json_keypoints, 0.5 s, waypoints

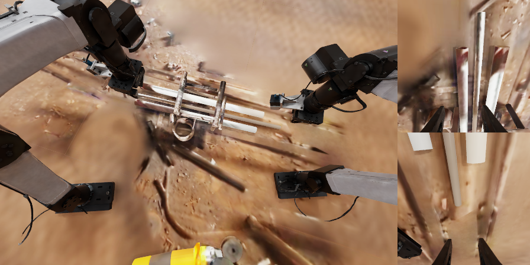R 230 -361 107, -3 -14 -99, 94 -34 2, 34. L 342 193 124, -1 1 -100, 96 -29 -2, 46. Camera 76 8 554, 24 -5 -97, -5 -100 3
{"right": {"points": [233.8, -345.2, 225.5, 204.7, -352.1, 106.2, 255.3, -370.6, 107.1]}, "left": {"points": [343.7, 191.6, 243.7, 373.4, 183.7, 123.1, 310.5, 202.8, 124.3]}}

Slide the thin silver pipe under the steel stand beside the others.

{"right": {"points": [224.5, -358.2, 240.7, 191.7, -369.4, 122.6, 243.6, -385.8, 122.3]}, "left": {"points": [343.7, 191.5, 243.8, 373.3, 183.7, 123.2, 310.4, 202.8, 124.4]}}
